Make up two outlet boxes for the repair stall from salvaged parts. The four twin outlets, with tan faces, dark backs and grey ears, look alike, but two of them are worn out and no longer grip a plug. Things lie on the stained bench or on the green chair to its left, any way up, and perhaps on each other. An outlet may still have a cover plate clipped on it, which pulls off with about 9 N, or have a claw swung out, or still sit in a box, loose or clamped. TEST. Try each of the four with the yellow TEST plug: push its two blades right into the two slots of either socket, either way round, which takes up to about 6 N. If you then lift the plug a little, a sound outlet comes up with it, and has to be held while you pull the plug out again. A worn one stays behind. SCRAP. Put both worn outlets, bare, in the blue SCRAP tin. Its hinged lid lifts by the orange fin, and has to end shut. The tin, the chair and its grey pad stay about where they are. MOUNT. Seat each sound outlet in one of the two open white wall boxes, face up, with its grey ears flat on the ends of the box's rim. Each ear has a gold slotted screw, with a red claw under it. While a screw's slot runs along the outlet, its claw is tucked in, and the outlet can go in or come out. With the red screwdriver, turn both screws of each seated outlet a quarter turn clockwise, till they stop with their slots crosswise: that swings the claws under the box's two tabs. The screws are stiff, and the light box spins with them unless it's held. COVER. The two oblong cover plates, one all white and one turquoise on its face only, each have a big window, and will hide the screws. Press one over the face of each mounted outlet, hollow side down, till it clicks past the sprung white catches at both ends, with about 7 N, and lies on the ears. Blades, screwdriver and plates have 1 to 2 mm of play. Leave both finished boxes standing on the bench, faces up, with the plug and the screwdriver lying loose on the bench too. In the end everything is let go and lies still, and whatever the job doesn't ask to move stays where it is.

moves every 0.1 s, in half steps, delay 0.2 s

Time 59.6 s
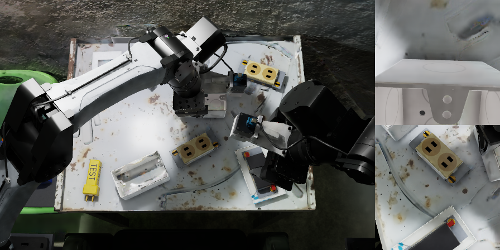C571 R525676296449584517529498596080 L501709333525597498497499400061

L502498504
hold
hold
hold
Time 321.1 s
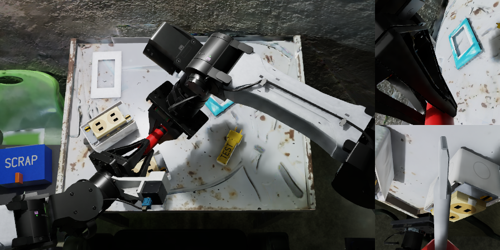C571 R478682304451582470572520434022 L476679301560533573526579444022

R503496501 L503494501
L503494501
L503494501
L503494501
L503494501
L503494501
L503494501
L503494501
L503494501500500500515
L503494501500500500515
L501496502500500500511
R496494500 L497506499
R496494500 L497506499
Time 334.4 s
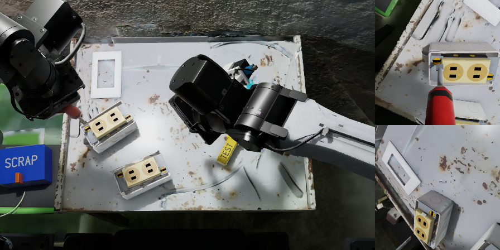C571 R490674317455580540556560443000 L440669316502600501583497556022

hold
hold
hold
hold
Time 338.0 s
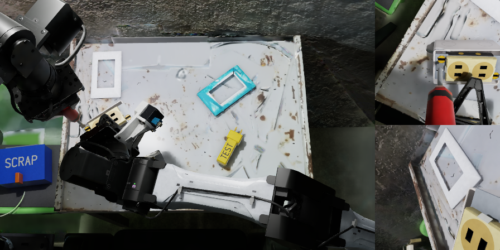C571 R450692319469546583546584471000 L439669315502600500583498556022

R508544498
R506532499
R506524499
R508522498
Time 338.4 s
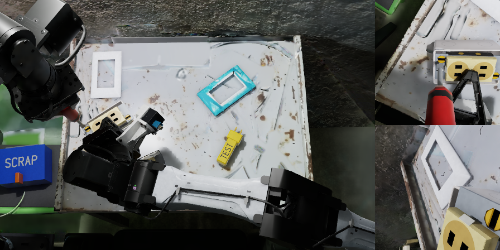C571 R450697319470546583546584471000 L439669315502600500583498556022

R508522498
R508524498
R508520498
R508520498
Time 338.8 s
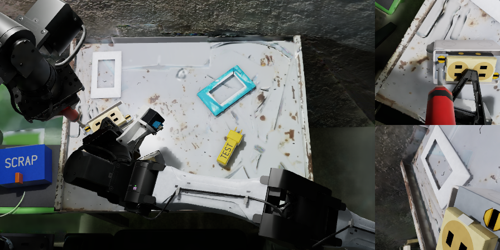C571 R450697319469546584546584471000 L439669315502600500583498556022

R508520498497500495500
R507520496496500493500
R507518496496500493500
R507518496496500493500
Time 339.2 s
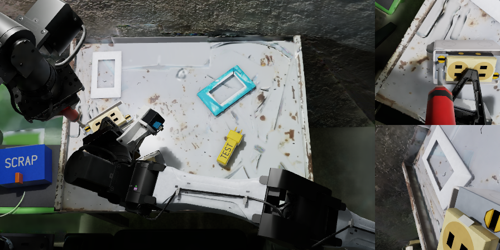C571 R450697319469545584545585471000 L439669315502600500583498556022

R507516496497500495500
R507516496497500495500
R507516496497500495500
R505516497497498495500
R505516497496498493500
R505516497498498492500
R505516497499498494500
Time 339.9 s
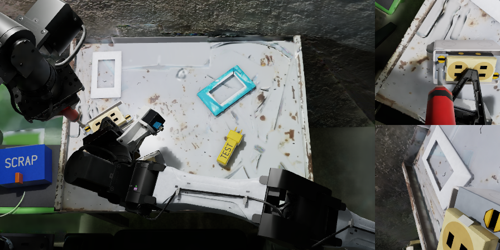C571 R450697319469545584544585471000 L439669315502600500583498556022

R505516497497498495500
R505514497497498495500
R505514497496498493500
R505514497496498493500
R505514497497498495500
R505514497497498495500
R505514497496498493500 L500504500
R505514497497498495500 L502508499
R505514497497498495500 L502510499
R505514497496498493500 L503510501
R505514497497498495500 L503510501
R505514497497498495500 L501512502
R505514497497498495500 L501508502
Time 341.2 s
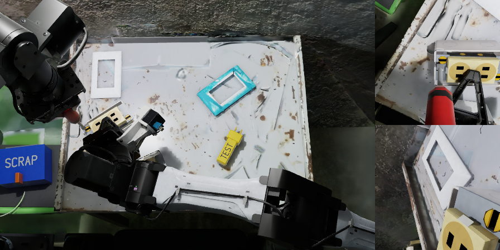C571 R450697319469545584544585471000 L439671315501600500583499556022

R505514497497498495500
R505514497498498492500 L502498504
R505514497497498495500
R505514497497498495500
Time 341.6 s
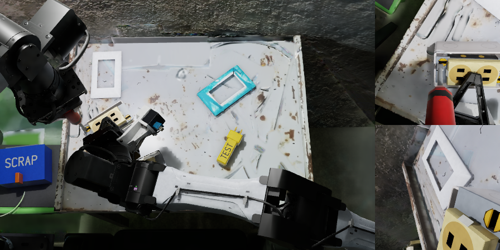C571 R450697319469545584544585471000 L439672315501600500583499556022

R505514497497498495500
R505514497497498495500
R505514497497498495500
R505514497496498493500
R505514497496498493500
R505514497497498495500
R505514497497498495500
R505514497497498495500
R505514497497498495500 L503500501
R505514497497498495500 L506504503
R505514497498498492500 L506508503
R505514497496498493500 L505512502
R505514497497498495500 L503516501
R505514497497498495500 L502518499
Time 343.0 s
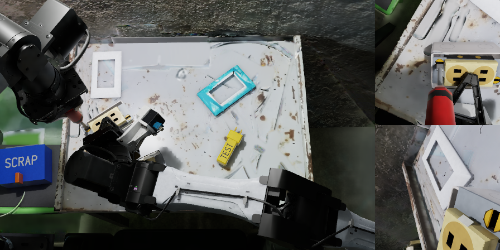C571 R450697319469545584544585471000 L440673315502600501583498556022

R505514497496498493500 L503518501
R505514497496498493500 L503518501
R505514497497498495500 L503514501
R505514497497498495500 L503514501
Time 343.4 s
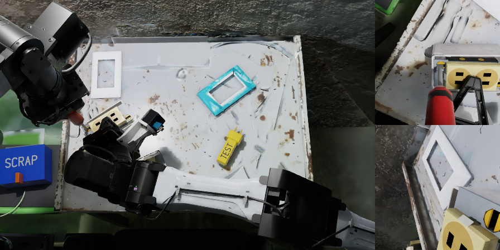C571 R450697319469545584544585471000 L440675315502600501583498556022

R505514497496498493500 L503514501
R505514497497498495500 L502514499
R505514497497498495500 L502514499
R505514497497498495500 L502514499
R505514497496498493500 L502514499
R505514497496498493500 L502514499
R505514497497498495500 L500514500
R505514497497498495500 L500514500
R505514497497498495500 L500514500
R505514497497498495500 L500514500
R505514497497498495500 L500514500
R505514497496498493500 L503512501496518502490
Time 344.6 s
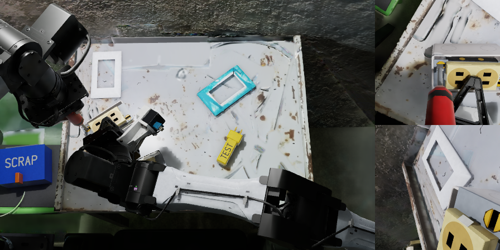C571 R450697319469545584544585471000 L440675315502600501583497556022

R505514497496498493500 L503512501497534504490
R505514497497498495500 L504512503497564504490
R505514497497498495500 L505512504497588504490
R505514497496498493500 L505512504497606504490
R505514497497498495500 L504512503497616504490
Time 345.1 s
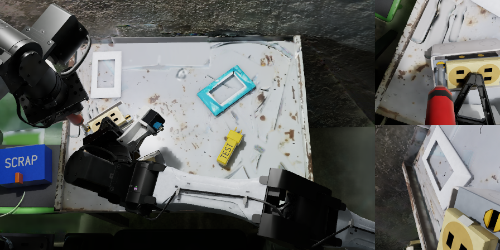C571 R450697319469545584544585471000 L440675315502600502593498537022

R505514497497498495500 L503512505497622504490
R505514497498498492500 L503512505497626504490
R505514497496498493500 L503512505497628504490
R505514497497498495500 L503512505497628504490
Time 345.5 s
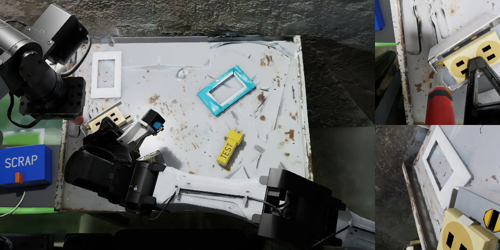C571 R450697319469545584544585471000 L440675315501600502599499483022

R505514497497498495500 L503512505497620504490
R505514497496498493500 L503512505496610505490
R505514497496498493500 L503512505495592503490
R505514497497498495500 L503512505495580503490
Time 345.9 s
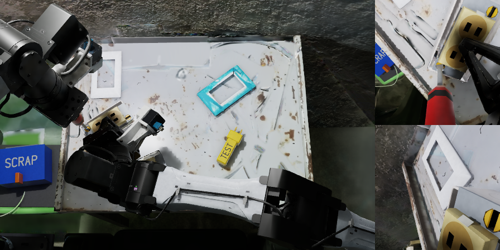C571 R450697319469545584544585471000 L440675315501600502574501433022

R505514497497498495500 L503512505495570503490
R505514497497498495500 L502512504495564503490
R505514497496498493500 L502510504495542503490
R505514497496498493500 L502506504494524501490
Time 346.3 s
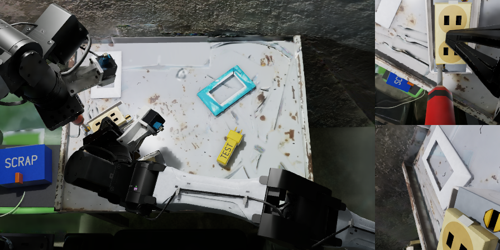C571 R450697319469545584544585471000 L440675315501600502547502412022

R505514497497498495500 L504502503494498501490
R505514497497498495500 L504496503494480501490
R505514497497498495500 L505478504496472500490
R505514497496498493500 L503462505497466499490
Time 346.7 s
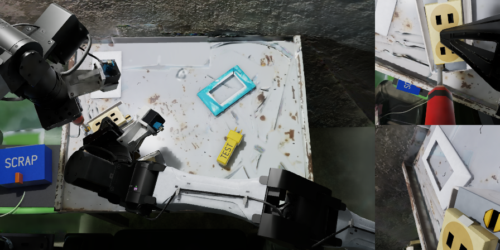C571 R450697319469545584544585471000 L440675315500600502542501409022

R505514497497498495500 L503458514497460499490
R505514497497498495500 L500462522499454498490
R505514497497498495500 L499472532497444499490
R505514497496498493500 L493480539497436499490
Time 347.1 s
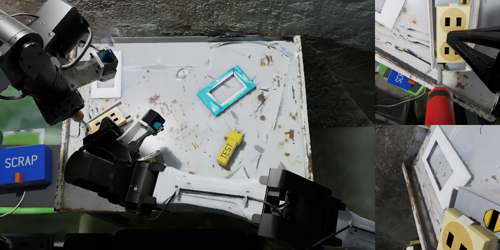C571 R450697319469545584544585471000 L441671317500600502557501418022

R505514497496498493500 L493480544497432499490
R505514497497498495500 L496480545499430498490
R505514497497498495500 L500480538499430498490
R505514497496498493500 L504480534498428496490
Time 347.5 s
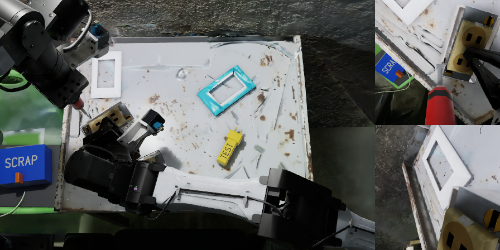C571 R450697319469545584544585471000 L441669323500600501579501439022

R505514497496498493500 L512482523498428496490
R505514497497498495500 L518484518498428496490
R505514497497498495500 L529486508499428498490
R505514497496498493500 L537488501499428498490
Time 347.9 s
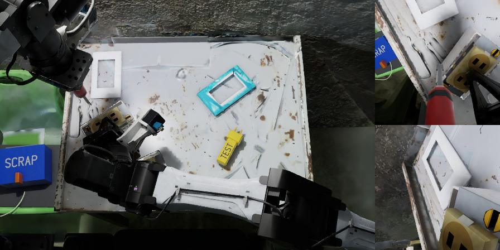C571 R450697319469545584544585471000 L442668328500600501595500468022

R505514497497498495500 L547488491499428498490
R505514497497498495500 L551490485497426499490
R505514497497498495500 L553490481497426499490
R505514497497498495500 L554492479497424499490
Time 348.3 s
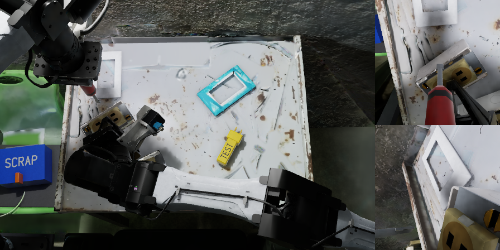C571 R450697319469545584544585471000 L449668327500600501600500501022

R505514497496498493500 L555492476499424498490
R505514497497498495500 L555492476499424498490
R505514497497498495500 L544494482499434498490
R505514497496498493500 L534498487497444499490
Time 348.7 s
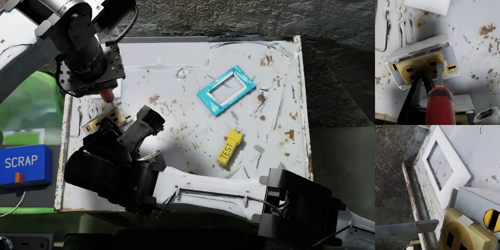C571 R450697319469545584544585471000 L458668323500600501594500533022

R505514497496498493500 L515504499497462499490
R505514497497498495500 L504506507499476498490
R505514497497498495500 L502502508499486498490
R505514497496498493500 L501502506499492498490
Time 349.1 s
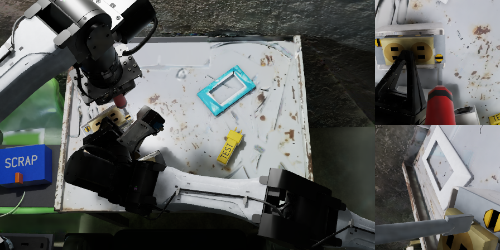C571 R450697319469545584544585471000 L462669321500600501585499552022

R505514497496498493500
R505514497497498495500
R505514497497498495500
R505514497497498495500
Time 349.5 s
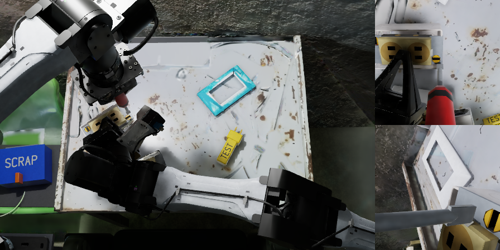C571 R450697319469545584544585471000 L463669322501600501584498554022

R505514497496498493500
R505514497497498495500
R505514497497498495500
R505514497497498495500
R505514497496498493500 L498494501
R505514497496498493500 L500494500
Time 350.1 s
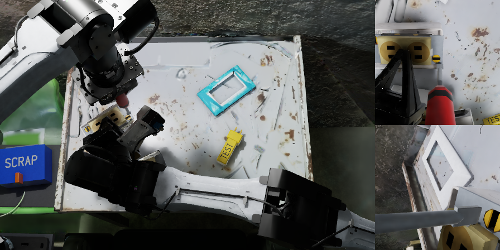C571 R450697319469545584544585471000 L463670322501600500584499555022

R505514497497498495500 L500496500
R505514497497498495500
R505514497496498493500
R505514497496498493500 L499502498
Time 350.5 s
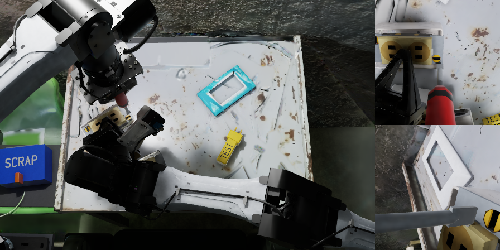C571 R450697319469545584544585471000 L463669322501600500583499555022

R505514497497498495500 L497506499
R505514497497498495500 L497510499
R505514497496498493500 L495514498
R505514497496498493500 L497514499
R505514497497498495500 L498512501
R505514497497498495500 L501504502
R505514497497498495500
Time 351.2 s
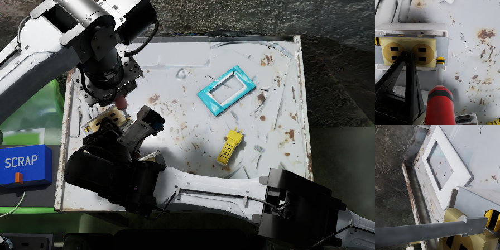C571 R450697319469545584544585471000 L462672321499600499583501555022

R505514497497498495500 L501494502
R505514497497498495500 L500494500
R505514497496498493500 L500492500
R505514497497498495500 L500490500
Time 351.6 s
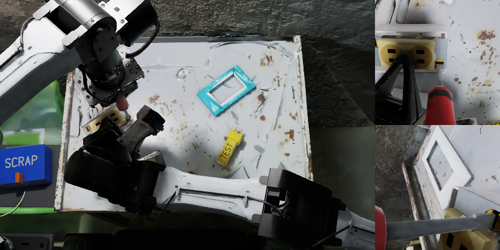C571 R450697319469545584544585471000 L462673322500600499583501555022

R505514497497498495500 L500490500
R505514497497498495500 L500494500
R505514497496498493500 L497498499
R505514497496498493500
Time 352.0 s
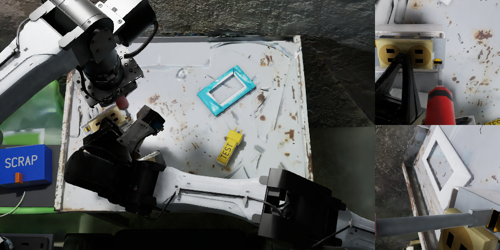C571 R450697319469545584544585471000 L462672322501600501583499555022

R505514497497498495500
R505514497497498495500
R505514497497498495500
R505514497496498493500 L500506500
R505514497497498495500 L499510498
R505514497497498495500 L499512498
R505514497496498493500 L500510500
R505514497496498493500 L501508502
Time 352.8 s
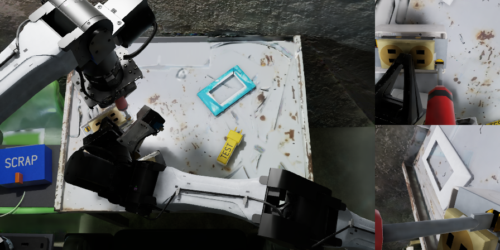C571 R450697319469545584544585471000 L462674321500600499583500555022

R505514497497498495500 L501508502
R505514497497498495500 L501510502
R505514497496498493500 L501514502
R505514497496498493500 L503514501
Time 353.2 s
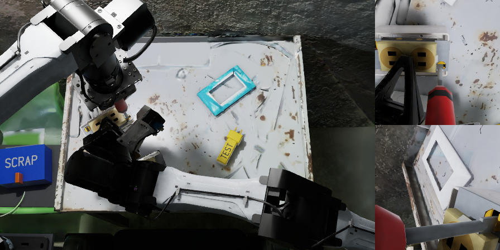C571 R450697319469545584544585471000 L461675321501600500583499555022

R505514497497498495500 L504514503
R505514497497498495500 L504514503
R505514497497498495500 L504514503
R505514497497498495500 L504514503
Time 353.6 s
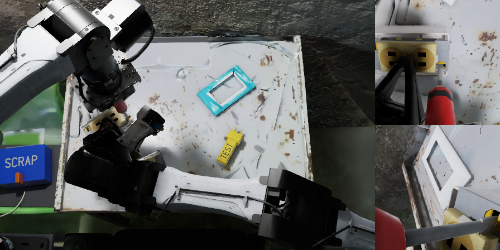C571 R450697319469545584544585471000 L461675321501600501583498555022

R505514497497498495500 L504514503
R505514497497498495500 L503514501
R505514497497498495500 L501514502
R505514497496498493500 L500514500
R505514497497498495500 L500512500
R505514497497498495500 L500514500
R505514497497498495500 L500512500
R505514497496498493500 L500512500
R505514497497498495500 L501512502496518502490
R505514497497498495500 L504512503497534504490
R505514497497498495500 L504512503497564504490
R505514497497498495500 L505512504497588504490
R505514497497498495500 L505512504497606504490
R505514497497498495500 L504512503497618504490
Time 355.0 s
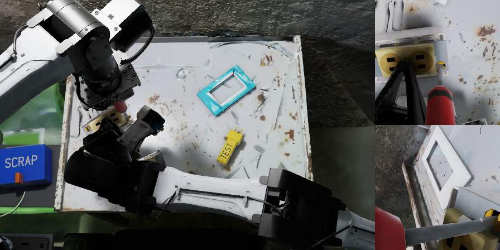C571 R450697319469545584544585471000 L461675321501600501594498535022

R505514497497498495500 L504512503497624504490
R505514497497498495500 L505512502499628503490
R505514497497498495500 L505512502499628503490
R505514497496498493500 L505512502499628503490
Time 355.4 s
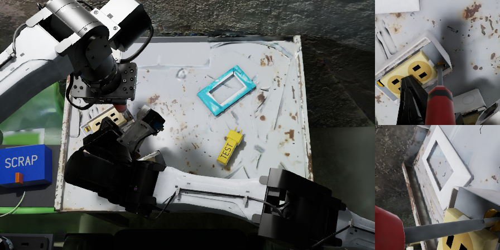C571 R450697319469545584544585471000 L461675321501600501598499480022

R505514497497498495500 L505512502497618504490
R505514497497498495500 L504512503499606503490
R505514497497498495500 L504512503499590503490
R505514497497498495500 L504512503497576504490
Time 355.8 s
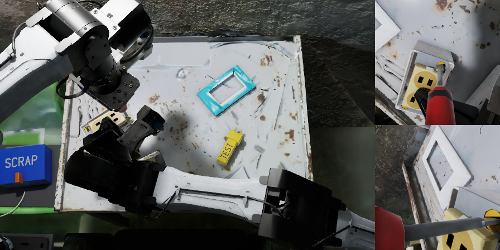C571 R450697319469545584544585471000 L461675321501600501572500430022

R505514497497498495500 L504512503497566504490
R505514497497498495500 L504512503497560504490
R505514497497498495500 L504508503497536504490
R505514497497498495500 L503506501496512502490
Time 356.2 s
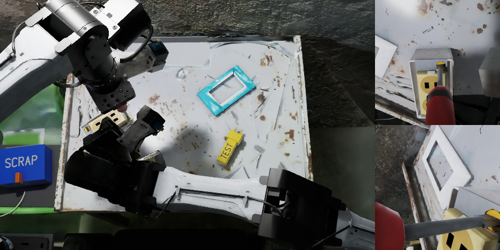C571 R450697319469545584544585471000 L461675322501600502545501410022

R505514497497498495500 L503496501496488502490
R505514497497498495500 L503488501496474502490
R505514497497498495500 L505474502498470501490
R505514497497498495500 L505458502498468501490
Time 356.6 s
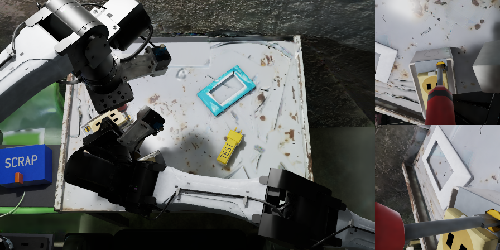C571 R450697319469545584544585471000 L461675322501600501543501410022

R505514497497498495500 L503460501500476500490
R505514497496498493500 L502470499500484500490
R505514497497498495500 L497484495498492501490
R505514497497498495500 L500488496
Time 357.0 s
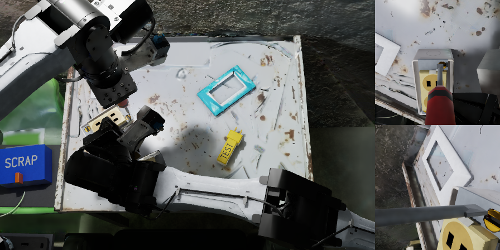C571 R450697319469545584544585471000 L462671322501600501553501415022

R505514497497498495500 L502486499
R505514497497498495500 L502488499
R505514497496498493500 L503488501
R505514497496498493500 L503494501
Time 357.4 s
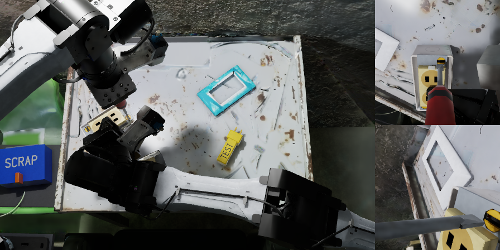C571 R450697319469545584544585471000 L461670322500600501555500416022

R505514497497498495500
R505514497497498495500
R505514497497498495500
R505514497497498495500
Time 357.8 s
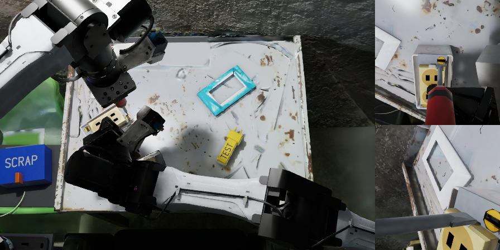C571 R450697319469545584544585471000 L461670322500600501555500417022

R505514497496498493500
R505514497497498495500
R500496500500500500500
R495476503502502508500
R493468504503502510500
R491462505504502512500
R491462505504502512500
R490462503504502512500
R490462503504502512500
R491462505504502512500
R491462505504502512500
R491462505504502512500
R491462505504502512500
R491464505506502511500
R491464505506502511500
R491464505505502509500
R491466505505502509500
R491468505505502509500
R490468503504500512500
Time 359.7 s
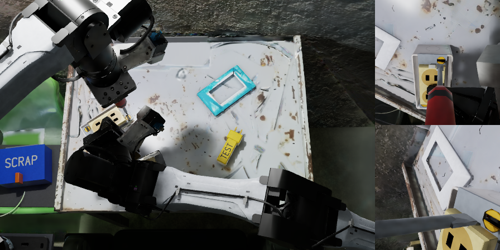C571 R450697319470545584544585470000 L461670322500600501555500417022

R490468503504500512500
R490470503504500512500
R492472502505500509500
R495476503504500507500
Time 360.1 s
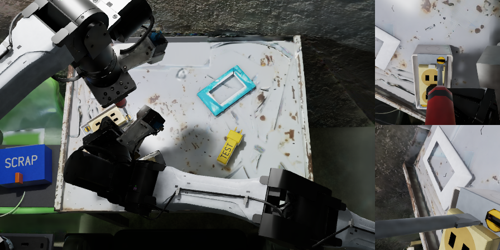C571 R450696319469544584543586471000 L461670322500600501555500417022

R496482502
R498486501
R500494500
hold
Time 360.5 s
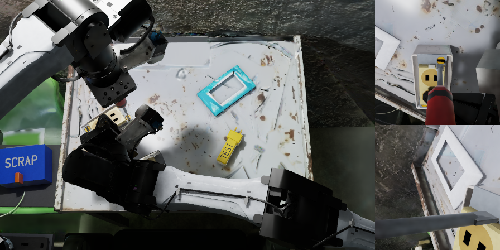C571 R449693320468542585540588472000 L461670322500600501555500417022

R504506498
R504508498
R504508498
R504508498
R502506499
R502504499
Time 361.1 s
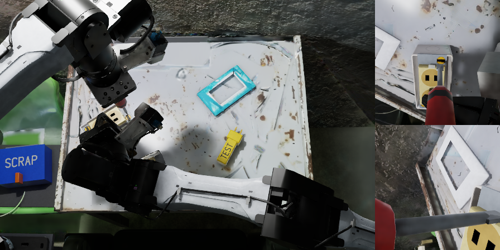C571 R449692320468541585540588473000 L461670322500600501555500417022

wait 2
R503488487
R505472475
R515458459 L501492493500494500490
R522450442 L500484487500488500490
R534464426503496501500 L497478468500462500490
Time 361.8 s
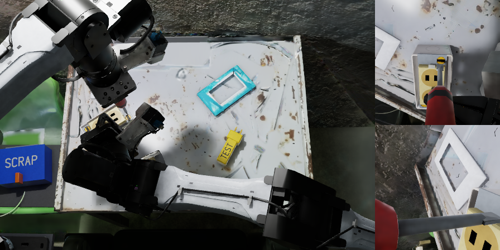C571 R450690318468542585541587472000 L462670322500600501555500417022

R545482421504494500500 L493474447498440501490
R553498423505494502500 L488470425498418501490
R548502428506494503500 L481464411498402501490
R551498424510492506500 L476468406500390500490
